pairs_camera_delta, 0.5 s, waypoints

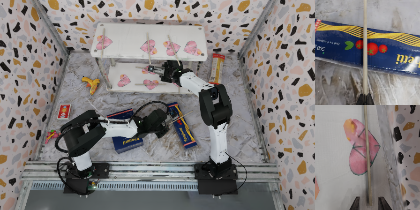R 25 -192 1051, -39 -25 89, 21 -96 -18, 23. L 48 106 960, 55 4 83, 52 76 -39, 4. Camera 946, 1 -46 -89

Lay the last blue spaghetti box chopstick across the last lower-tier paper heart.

R: position x=+1 y=+0 z=-5 rotation rx=+0.1 ry=-0.1 rz=+0.0 grip=+1 | L: position x=+2 y=-9 z=-14 rotation rx=+0.7 ry=+0.9 rz=-0.5 grip=-4
